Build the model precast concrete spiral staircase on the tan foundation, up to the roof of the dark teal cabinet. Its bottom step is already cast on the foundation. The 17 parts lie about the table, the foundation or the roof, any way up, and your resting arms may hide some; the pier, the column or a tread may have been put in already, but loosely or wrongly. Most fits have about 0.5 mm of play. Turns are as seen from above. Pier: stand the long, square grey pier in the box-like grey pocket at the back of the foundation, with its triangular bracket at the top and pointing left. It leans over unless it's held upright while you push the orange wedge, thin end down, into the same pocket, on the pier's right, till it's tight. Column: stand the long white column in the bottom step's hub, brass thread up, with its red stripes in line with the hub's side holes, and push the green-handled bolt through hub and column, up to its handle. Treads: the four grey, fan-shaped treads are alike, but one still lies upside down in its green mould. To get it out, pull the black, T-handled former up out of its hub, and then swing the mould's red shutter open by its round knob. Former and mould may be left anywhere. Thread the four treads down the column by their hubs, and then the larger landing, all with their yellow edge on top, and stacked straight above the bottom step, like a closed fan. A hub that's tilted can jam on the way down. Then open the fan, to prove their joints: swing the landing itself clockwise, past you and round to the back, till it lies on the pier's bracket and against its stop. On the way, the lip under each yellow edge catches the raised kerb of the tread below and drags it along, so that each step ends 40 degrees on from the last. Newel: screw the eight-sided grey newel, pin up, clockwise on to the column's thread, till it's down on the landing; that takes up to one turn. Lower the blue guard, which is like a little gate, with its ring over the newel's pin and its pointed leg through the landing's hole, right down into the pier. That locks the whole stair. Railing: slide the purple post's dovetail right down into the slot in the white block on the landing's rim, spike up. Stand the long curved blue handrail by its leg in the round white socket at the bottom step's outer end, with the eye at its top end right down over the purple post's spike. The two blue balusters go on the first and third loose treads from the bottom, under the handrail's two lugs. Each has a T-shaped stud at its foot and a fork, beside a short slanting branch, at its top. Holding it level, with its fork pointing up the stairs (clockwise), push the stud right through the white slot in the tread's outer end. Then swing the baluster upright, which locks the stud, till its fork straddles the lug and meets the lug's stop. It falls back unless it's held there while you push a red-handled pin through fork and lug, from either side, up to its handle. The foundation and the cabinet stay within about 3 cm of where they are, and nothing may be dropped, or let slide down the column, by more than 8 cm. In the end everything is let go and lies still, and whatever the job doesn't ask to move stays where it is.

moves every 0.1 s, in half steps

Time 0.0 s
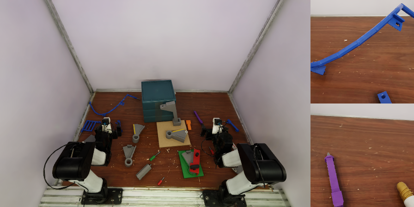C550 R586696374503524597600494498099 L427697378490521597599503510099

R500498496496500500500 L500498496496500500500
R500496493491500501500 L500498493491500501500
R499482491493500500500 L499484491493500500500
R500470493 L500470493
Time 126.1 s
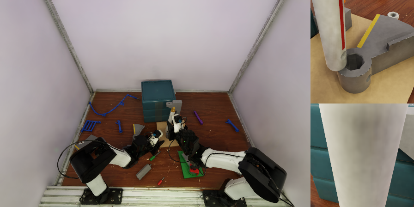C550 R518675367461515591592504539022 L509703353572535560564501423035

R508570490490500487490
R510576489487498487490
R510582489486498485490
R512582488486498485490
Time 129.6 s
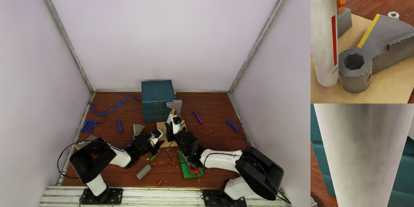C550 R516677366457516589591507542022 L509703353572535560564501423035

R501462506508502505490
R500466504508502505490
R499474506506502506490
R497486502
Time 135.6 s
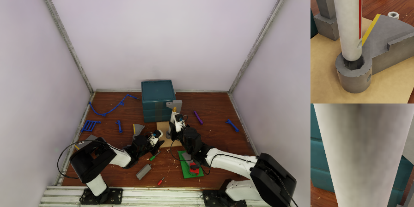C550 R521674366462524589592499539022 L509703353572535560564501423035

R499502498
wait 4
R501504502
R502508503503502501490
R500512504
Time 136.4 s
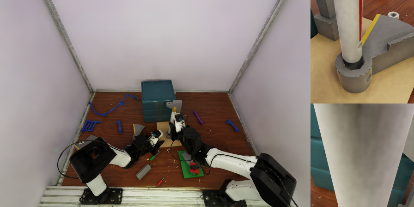C550 R521674366462524589592500539022 L509703353572535560564501423035

R500520504
R500522504
R502530503
R504534502
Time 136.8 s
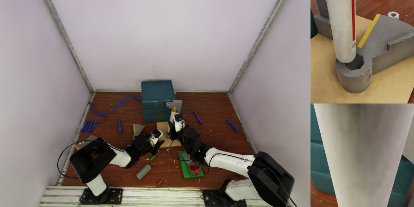C550 R520674366461522590592501539022 L509703353572535560564501423035

R503534501
R504540500
R506540499
R508542498
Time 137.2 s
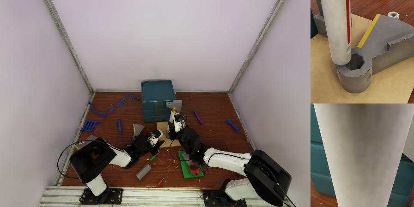C550 R520675367461520590592501539022 L509703353572535560564501423035

R508548498495502496490
R508554498494502494490
R509556495494502494490
R510562494493502493490
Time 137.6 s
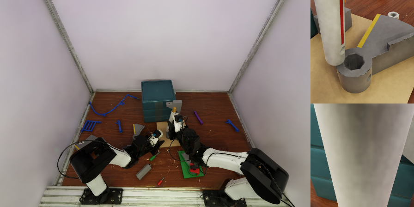C550 R519675367461517590592503539022 L509703353572535560564501423035

R500500500500500500490
R500500500500500500490
hold
hold
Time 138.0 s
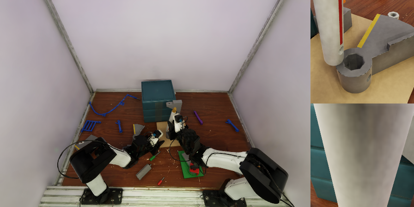C550 R519675367461517590592503539022 L509703353572535560564501423035

hold
R504510495494500494490
R504514491491500489490
R505518490487500487490
R503510489490500487490
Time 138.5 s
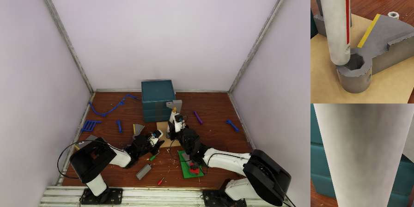C550 R520675367461520590592502539022 L509703353572535560564501423035

R503500489491500489490
R502500492493500493490
R500500496496500493490
R498502497
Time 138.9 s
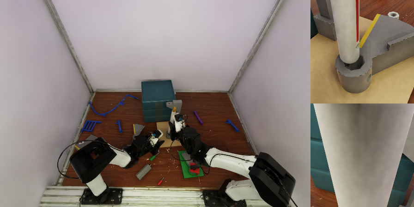C550 R521675366462524589592500539022 L509703353572535560564501423035

R496504498
hold
hold
hold
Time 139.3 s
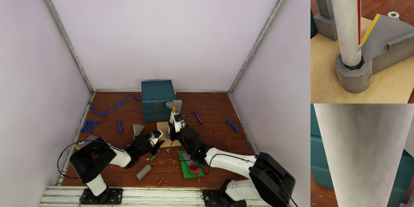C550 R520675365462525589592500540022 L509703353572535560564501423035

hold
hold
hold
hold
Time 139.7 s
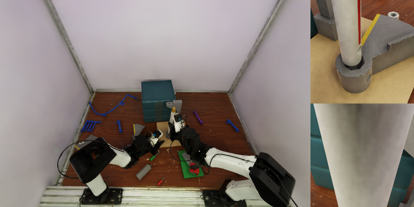C550 R520675365462525589592500539022 L509703353572535560564501423035

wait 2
R498504501501500502490
R498506501
R498512504
R498518504
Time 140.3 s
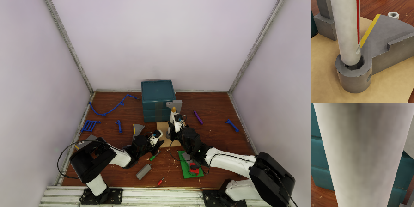C550 R520675366462525589592500539022 L509703353572535560564501423035

R498520504502500503490
R498524501
R502530499
R503532498
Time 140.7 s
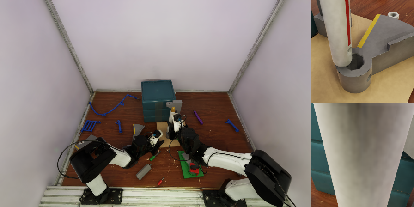C550 R519675367462522590592501539022 L509703353572535560564501423035

R504536495
R506544494
R507546493
R507550493494500494490
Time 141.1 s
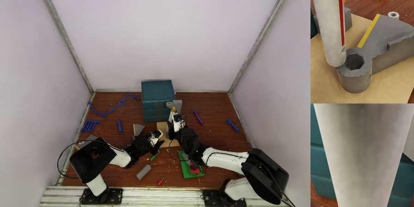C550 R519675367462519590592502539022 L509703353572535560564501423035

R508558490493500493490
R508558490493500493490
R510564489490498492490
R510570489489498490490
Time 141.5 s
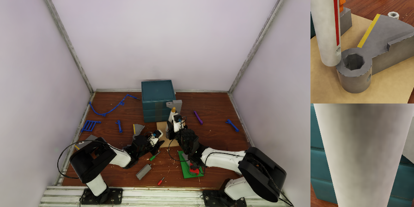C550 R518675368462516591592503538022 L509703353572535560564501423035

R510572489488498488490
R509576488487498490490
R510584487485498488490
R512584485484498486490
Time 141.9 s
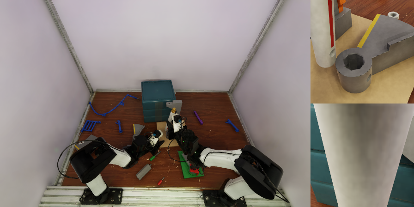C550 R518676368462514591592503538022 L509703353572535560564501423035

R512588485483498484490
R514586484483498484490
R514584484483498484490
R515586482484498486490
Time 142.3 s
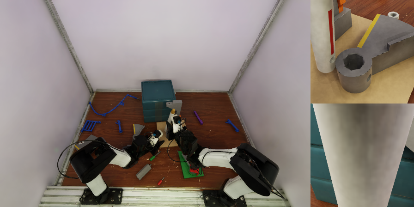C550 R518678369462514591592503538022 L509703353572535560564501423035

R516586483484498486490
R516584483483498484490
R516584483483498484490
R517586482481498484490
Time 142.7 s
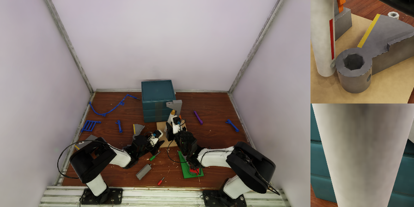C550 R517680369462514591592503538022 L509703353572535560564501423035

R516590481481498484490
R518588480481498484490
R500500500500500500490
R500500500
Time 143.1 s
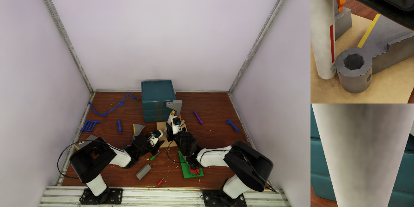C550 R517681369462514591592503538022 L509703353572535560564501423035

hold
hold
R501506497
R501506497
R502496496495500496490
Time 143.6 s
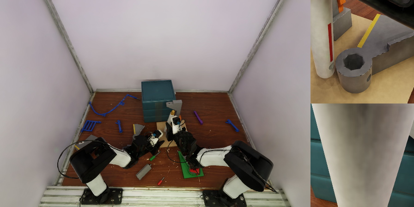C550 R517681369462514591592503538022 L509703353572535560564501423035

R504488495493500493490
R502460496496500498490
R503440498501500502490
R502458499
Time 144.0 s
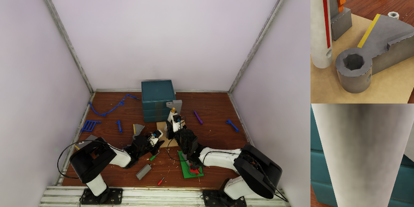C550 R517674369462514591592504538022 L509703353572535560564501423035

R502480499
hold
R502510499
R502504499
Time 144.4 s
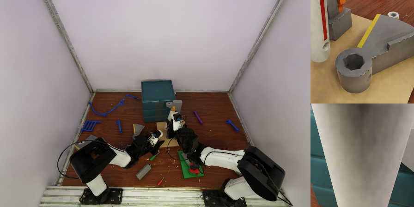C550 R517673369462515591592503538022 L509703353572535560564501423035

hold
hold
hold
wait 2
R504508500491500494490
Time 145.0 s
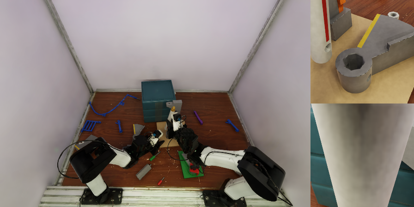C550 R517673369462515591592503538022 L509703353572535560564501423035

R508518498484500489490
R509524499479498485490
R509520499477498486490
R508520498474498485490
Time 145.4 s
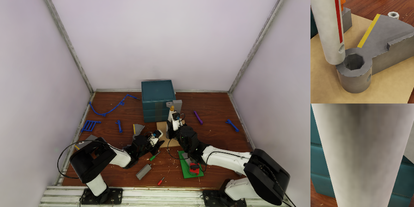C550 R518674368463525589592500539022 L509703353572535560564501423035

R509512499476498487490
R510506501477498489490
R507506503482500494490
R503506505487500498490
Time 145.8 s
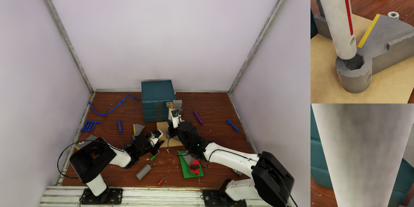C550 R519673368463533587592498539022 L509703353572535560564501423035

R501512502491500501490
R501512502494500501490
R501510502
R502508503
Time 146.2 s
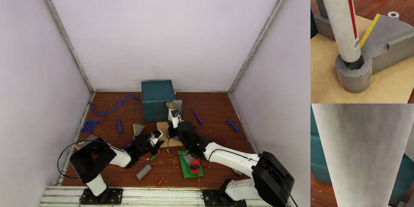C550 R519674368463535586592498540022 L509703353572535560564501423035

R502508503
R502508503
R502508503
R502508503
R501508502
R501508502
R498508501
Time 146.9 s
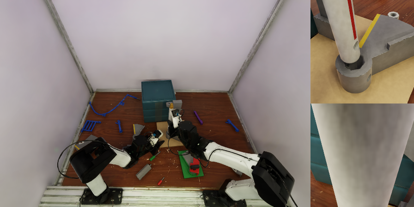C550 R519674368463535586592500539022 L509703353572535560564501423035

R500508500
R500506500
R500506500
R500506500
R500506500
R500506500
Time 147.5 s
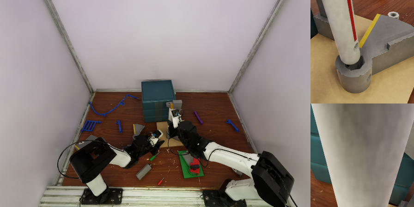C550 R519674368463535586592500539022 L509703353572535560564501423035

hold
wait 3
R502504499496500498490
R504510500492502495490
R504510500492502495490
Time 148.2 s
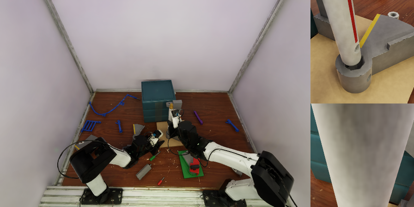C550 R519675368463537586592500539022 L509703353572535560564501423035

R503508501490502495490
R501500502493502497490
R500498504493502497490
R500498504
